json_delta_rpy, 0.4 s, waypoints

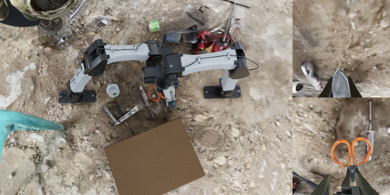R -12 -70 155, 3 0 -100, -19 98 0, 43. L 68 -21 51, -23 -4 -97, 30 -95 -3, 23. Camera -297 23 1026, 26 0 -96, -3 -100 -1

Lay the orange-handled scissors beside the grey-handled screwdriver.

{"right": {"position": {"x": 20.9, "y": -70.3, "z": 30.6}, "rotation": {"roll": 6.6, "pitch": 6.1, "yaw": -26.1}, "grip": 0.48}, "left": {"position": {"x": -39.3, "y": 85.2, "z": 47.0}, "rotation": {"roll": -5.6, "pitch": 0.8, "yaw": 3.9}, "grip": 0.00}}
